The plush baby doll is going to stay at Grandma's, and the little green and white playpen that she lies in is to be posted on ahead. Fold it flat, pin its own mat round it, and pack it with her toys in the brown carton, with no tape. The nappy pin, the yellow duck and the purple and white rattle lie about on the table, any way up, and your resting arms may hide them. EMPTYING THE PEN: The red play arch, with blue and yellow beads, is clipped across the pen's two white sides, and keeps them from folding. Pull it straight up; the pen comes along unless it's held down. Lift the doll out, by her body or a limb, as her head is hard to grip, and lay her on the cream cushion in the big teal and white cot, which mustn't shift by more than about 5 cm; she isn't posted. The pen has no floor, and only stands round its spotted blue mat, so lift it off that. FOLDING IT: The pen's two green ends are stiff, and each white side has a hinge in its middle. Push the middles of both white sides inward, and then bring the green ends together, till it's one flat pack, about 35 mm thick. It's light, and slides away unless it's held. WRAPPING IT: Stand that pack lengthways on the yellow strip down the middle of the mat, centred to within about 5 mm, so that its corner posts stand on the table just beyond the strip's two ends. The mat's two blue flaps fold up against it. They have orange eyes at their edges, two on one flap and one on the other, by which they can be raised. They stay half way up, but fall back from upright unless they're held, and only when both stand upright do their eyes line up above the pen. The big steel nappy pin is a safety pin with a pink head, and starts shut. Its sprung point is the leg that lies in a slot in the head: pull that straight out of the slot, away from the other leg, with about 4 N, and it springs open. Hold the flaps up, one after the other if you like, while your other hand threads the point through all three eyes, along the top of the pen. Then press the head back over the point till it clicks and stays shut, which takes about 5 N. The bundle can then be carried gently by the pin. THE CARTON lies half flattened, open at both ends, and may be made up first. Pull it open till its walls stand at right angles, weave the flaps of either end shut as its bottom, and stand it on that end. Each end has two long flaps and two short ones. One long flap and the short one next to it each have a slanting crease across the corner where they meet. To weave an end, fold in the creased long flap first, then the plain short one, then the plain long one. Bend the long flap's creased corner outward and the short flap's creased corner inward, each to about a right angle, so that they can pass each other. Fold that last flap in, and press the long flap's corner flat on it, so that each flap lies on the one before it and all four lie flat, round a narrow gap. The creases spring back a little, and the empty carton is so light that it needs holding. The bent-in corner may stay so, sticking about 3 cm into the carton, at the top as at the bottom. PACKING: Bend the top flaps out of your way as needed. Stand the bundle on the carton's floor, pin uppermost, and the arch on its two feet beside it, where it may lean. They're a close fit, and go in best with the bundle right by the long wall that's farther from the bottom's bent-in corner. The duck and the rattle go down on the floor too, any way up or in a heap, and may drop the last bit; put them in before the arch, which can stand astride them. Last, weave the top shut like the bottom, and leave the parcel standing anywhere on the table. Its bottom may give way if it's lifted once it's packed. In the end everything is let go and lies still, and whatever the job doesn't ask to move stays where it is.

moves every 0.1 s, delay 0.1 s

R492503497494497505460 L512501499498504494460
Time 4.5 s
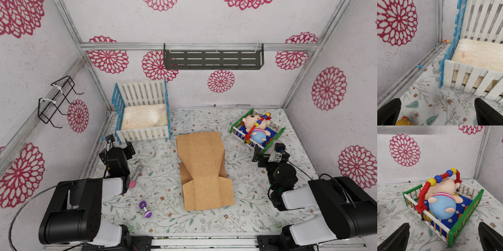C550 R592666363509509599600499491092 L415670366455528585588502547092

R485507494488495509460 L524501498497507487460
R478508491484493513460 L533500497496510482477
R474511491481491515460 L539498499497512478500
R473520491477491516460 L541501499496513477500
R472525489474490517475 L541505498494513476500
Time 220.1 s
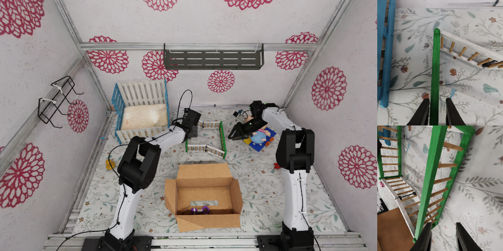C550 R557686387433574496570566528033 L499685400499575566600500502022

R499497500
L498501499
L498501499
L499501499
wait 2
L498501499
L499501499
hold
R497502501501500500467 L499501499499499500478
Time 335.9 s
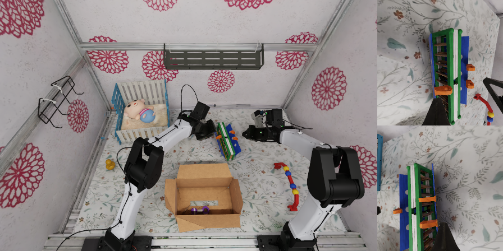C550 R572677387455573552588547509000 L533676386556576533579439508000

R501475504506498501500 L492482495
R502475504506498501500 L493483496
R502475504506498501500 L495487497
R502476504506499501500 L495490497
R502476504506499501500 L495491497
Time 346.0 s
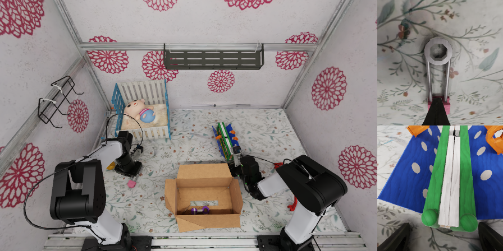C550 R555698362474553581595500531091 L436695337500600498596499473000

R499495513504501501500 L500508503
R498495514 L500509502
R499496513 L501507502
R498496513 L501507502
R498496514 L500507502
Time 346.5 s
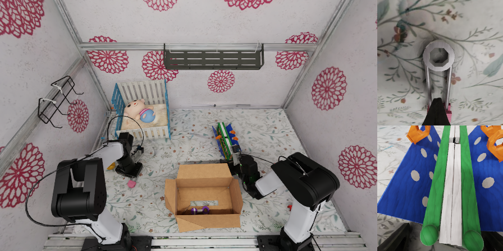C550 R554698365474550582595501530091 L436697338500600499596499473000

R499496513 L500507502
R500496510 L500505501
R501497507 L500503502
R501498505 L500502501
R501498505
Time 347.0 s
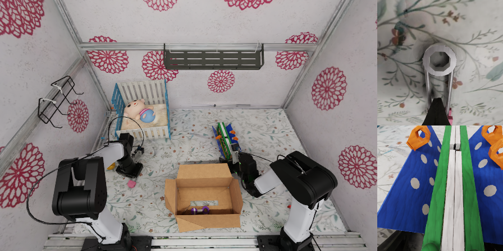C550 R553698367473549583595501530091 L436699338500600499596500473000

R501498505
R501498505
R501498505
R501498505
R500499503
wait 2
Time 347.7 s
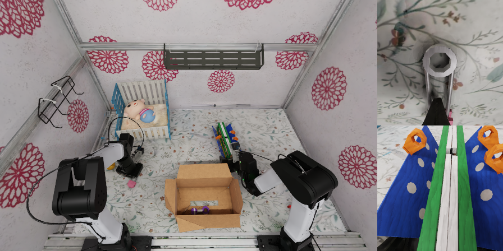C550 R554697368474549584596501529091 L436699338500600500596500473000

hold
R499500501499500499460 L500500500500500500519
R499500502500500499460 L500500500499500500519
R498499503500500499465 L500500500499500500514
R499499504500500500487
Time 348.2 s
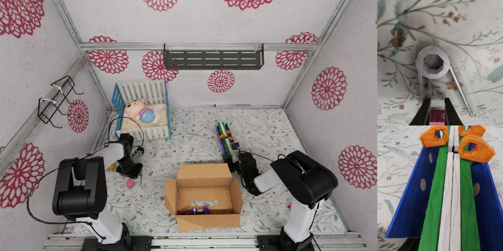C550 R553698368474550583595500530049 L436699338500600499596500473018

R498499504500500500493 L500498501
R498499504 L500498501
R498499504 L500498502
R499499503 L500498502
R499499503501500500506 L500498502
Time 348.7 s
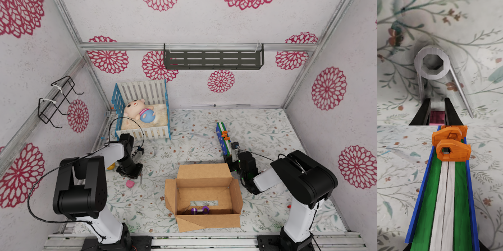C550 R553697369474550583595500530043 L436700338500600499596499473018

R499499502 L500497502
R499499502 L500497502
R499499502 L500497502
R499499502 L500498502
R499499502 L500497503
R499499502 L500497503
R499499502 L500498503
L500498503
L500497503
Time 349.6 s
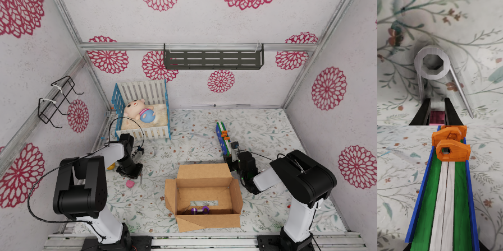C550 R553697369474549583595500530043 L436700338500600499596499473018

L500497503
L500497503
L500498503
L500497503
L500498502
L500498502
L500498502
L500498502
L500498502
L500498502
L500498502
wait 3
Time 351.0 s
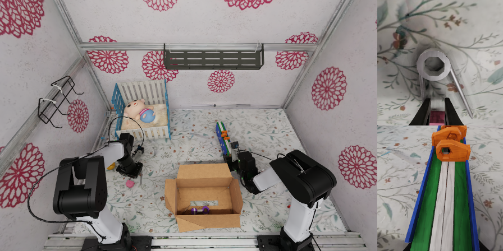C550 R553697369474549583595500530043 L436699339500600500596500473018

hold
R500499500500500500490 L500492499
L500484499
R498500497500494500490 L500479499501501499500
R497499494500488500490 L500476499502503499500
R496500491500483500490 L500479500503508497500
R494500488500480501490 L500484503504513496500
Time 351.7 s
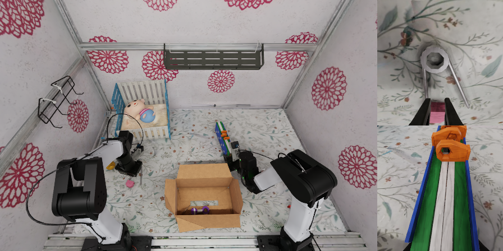C550 R553697370472549582595500532043 L436696339500600499596500473018

R491500484500478501490 L499489504505518494500
R489500482500476501490 L500492505505520493500
R487500481499475501490 L501492507507522492500
R485500480499474501490 L502492509508524491500
R484500480499473501490 L502492510508524490500
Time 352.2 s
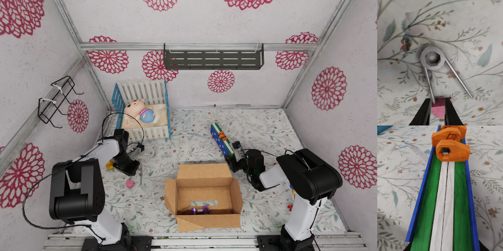C550 R554697369455549575586499552043 L435693340505600501589496455018

R483500480498473501490 L502492511509525490500
R482500481498473501490 L503493512509525490500
R481500480498472501490 L504495510508525490500
R479501479497472502490 L504496510507525490500
R479501479497471503490 L504498509507525490500
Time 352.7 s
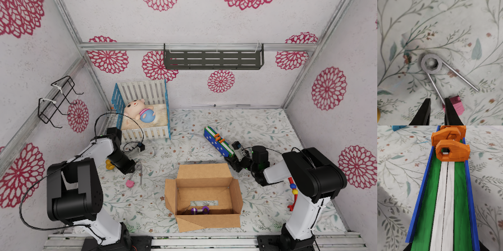C550 R552697368441549564573498568043 L434691343514599506576493436018

R478501479497471503490 L504498508506525490500
R479500480497472503490 L505498506506525490500
R479501480497472504490 L505498506506525489500
R480501479497472504490 L505498505506525489500
R480501479496473504490 L505497505506525489500
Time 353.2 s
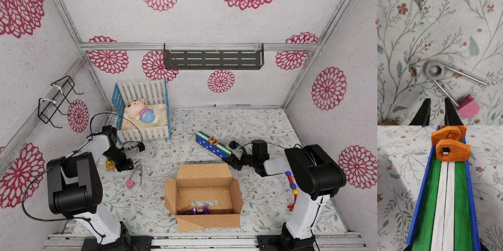C550 R548697367426550544550497587042 L433690347525597507553493416018

R480500479496473504490 L506497504506525489500
R480501478495473504490 L507497504506525488500
R480501477494473504490 L507497503506524488500
R481501476494475505490 L506497502505523488500
R481501474493477505490 L506497500504521489500
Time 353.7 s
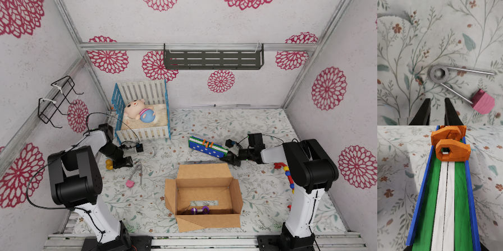C550 R543697368418551525526495596042 L433690350534594505528495404018

R482501473492479505490 L507496499504518490500
R482501473492480505490 L507497498503517490500
R482501473491481505490 L507497498503516490500
R482501472491481505490 L506497499503516490500
R485501472490485505490 L506498497502511491500
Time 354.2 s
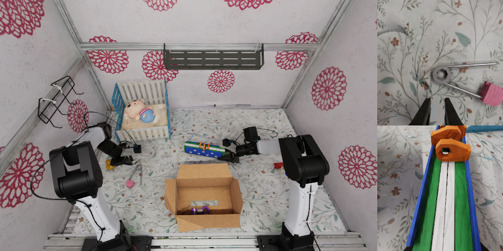C550 R540697368415552509507494600042 L432690352540592501507498400018

R488501472490489504490 L507497495501507492500
R490501472490493504490 L507497495500504493500
R491501474490495505490 L506498495499502494500
R492501476489496505490 L506498496499502494500
R492501476489496504490 L506498496499501494500
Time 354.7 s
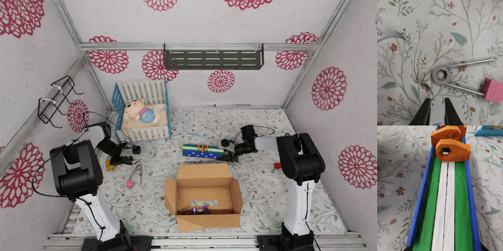C550 R538697367414552503499492600042 L433689352542591500500500400018

R492501476489496504490 L506499496499501494500
R492501476489496504490 L505499496499500494500
R492501476489496504490 L505499496499500495500
R492501476489496504490 L505499496499500495500
R492501478490496504490 L505499496499500495500
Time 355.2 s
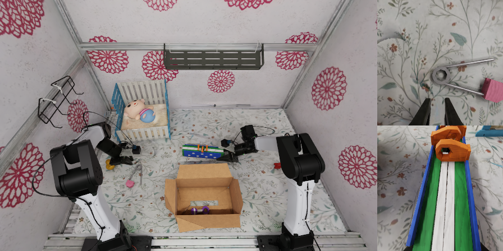C550 R538697366414551502498494600042 L433689352543590499499500400018

R495501482492497504490 L505499496499500495500
R498500489494499503490 L505499496499500495500
R500500494496500503490 L505499496499501495500
R501500496497500502490 L504500497499501496500
R501500497497500502490 L503500497
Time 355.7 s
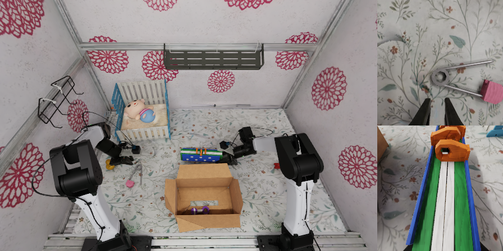C550 R536697362414550496495499600042 L433689352545589499499500400018

R501500497497500502490 L502500499
R501500497497500502490
R501500497497501502490
R501500498497501502490
R501500498497501502490
R501500498497501502490
R501500498498501502490
R501500498497501502490
R501500498498501502490
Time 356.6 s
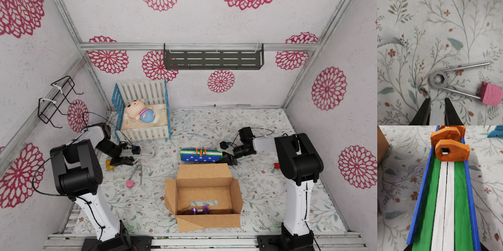C550 R536697362413550496495499600042 L434689351547588498498499400018

hold
hold
R501500499498501501514 L503503500500501500527
L506507500500502500527
R501500500498501501496 L509510501500503500515
R503502501499501499487 L511512501501504500500
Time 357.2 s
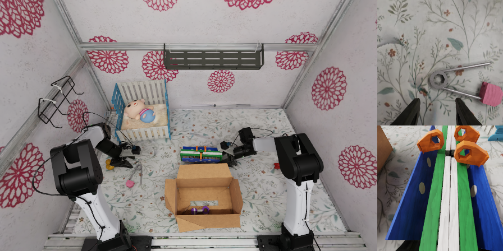C550 R536697361412547495494500600052 L434689352547588498498498400045

R503503502499501498492 L513514501501504501500
R503503502 L514515501501505501500
R503503502499502498500 L511515501501503501500
R503503502499502498500 L507515501
R503503502 L505515500
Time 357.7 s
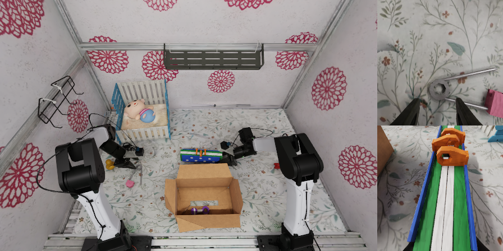C550 R535696361412546494494500600043 L437693352547588496494498400045

R503503502 L505514501
R503503502 L505512501
R503503502 L505512501
R503503502 L506512500
R503503502 L506511500
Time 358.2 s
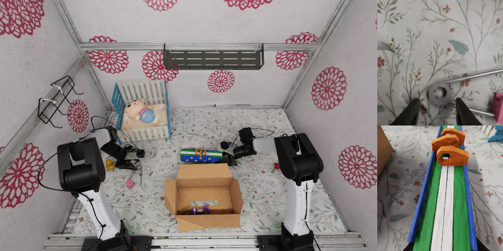C550 R535696361412546494494501600043 L438696352547588496494499400045

R503503502 L505509500
R503503502 L505507500
R503503502 L504505500
R503503502 L504505499
R502503501 L504505499
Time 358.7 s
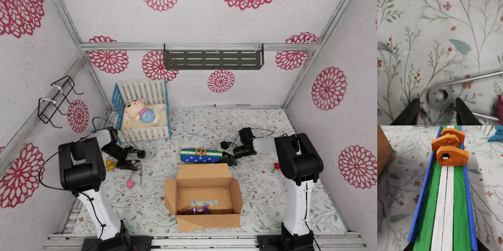C550 R535696361412546494494501600043 L438698352547588497494500400045

R502503501 L504505499
R502503501 L504505499
R502503501 L504505499
R502503501 L504505499
R502503501 L504504499
R502503501 L503502500
R501503501
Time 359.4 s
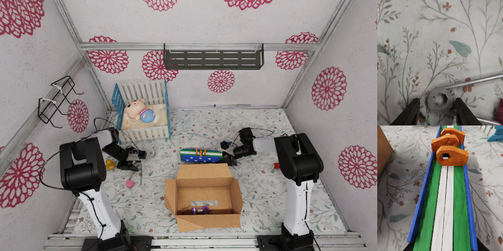C550 R535696361412546495495501600043 L439699352547588496494499400045

R501503501
R501503501
R502503501
R502503501
R502503501
R501503501
R501503501
R501503501
R502503501
R502503501
R501503501
R501503501
R501503501
R502503501 L499501500500500500460
R502503501 L499501500500500500460
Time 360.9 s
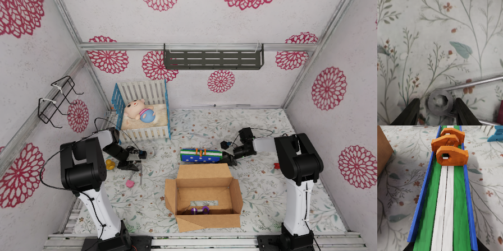C550 R535696361412546495495501600043 L439699352547588496494499400037

R501503501 L499501500500501500472
R501503501 L499501500500501500471
R501503500 L499501500500500500471
R501503501
R502503501
R502503500
R501503500 L499493500
R501503500 L500486500
R501503500 L500478500
R502503500 L499471500
R502503500 L499465501
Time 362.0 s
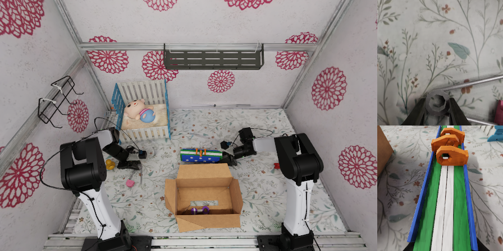C550 R535696361412546495495502600043 L439698351547588495494498400029

R502503500 L500462500
R501503500 L500460499
R501503500 L500460498
R501503500 L500468498
R501503501 L500476498
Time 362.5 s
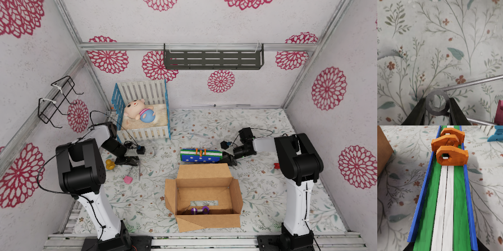C550 R535696361412546495495502600043 L439689352547588496494498400029

R502503500 L500483497
R501502500 L500485498
R501502500 L500485500
R501502500 L499485500
R501502500 L499485500
R501502500 L499485501
R501502500 L499485501
R501502500 L499485501
L499485501
L499485501
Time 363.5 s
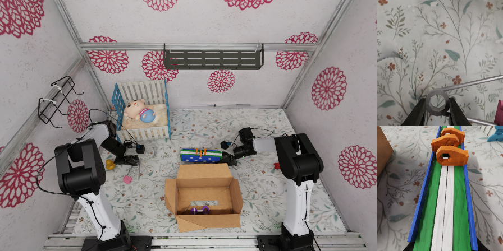C550 R535696361412546495495502600043 L439687351547588494494497400029

L499487501
L499491501
L500496500
hold
hold
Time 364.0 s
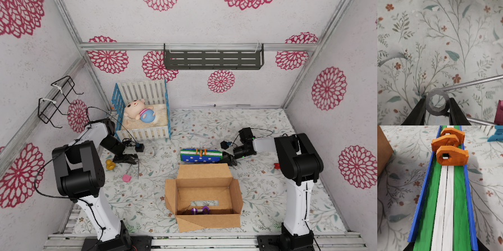C550 R535696361412546495495502600043 L439684352547588496494499400029

hold
L506498503499493501490
L512497505498485502490
L518495507498478503490
L521496508498474504490
L520498511498472504490
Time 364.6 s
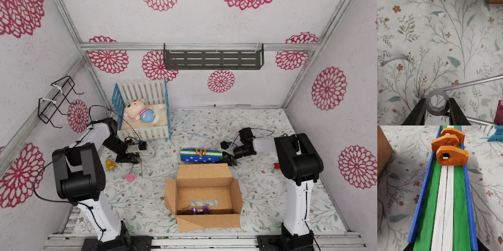C550 R535696361412546495495502600043 L443682352545589500506497400029

L517499513497470504490
L516501514497469505490
L515501514497469505490
L515500514498469505490
L514499515499468505490
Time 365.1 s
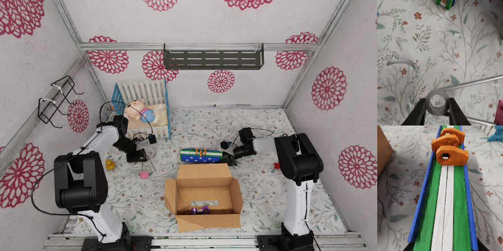C550 R535696361412546495495502600043 L452679353540591508537492407029

L514499516499468506490
L514499516499468506490
L514499516499468506490
L513499516500467506490
L512497517500467506490
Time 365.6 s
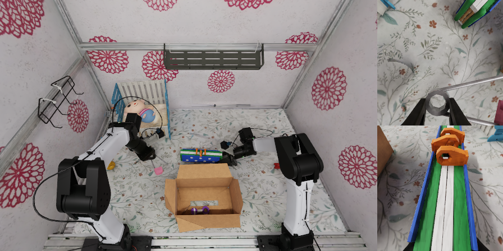C550 R535696361412546495495502600043 L460678355530594514565491425029

L512495519501467506490
L512493520502467506490
L513492522503467506490
L513496519502469506490
L512500517500472505490
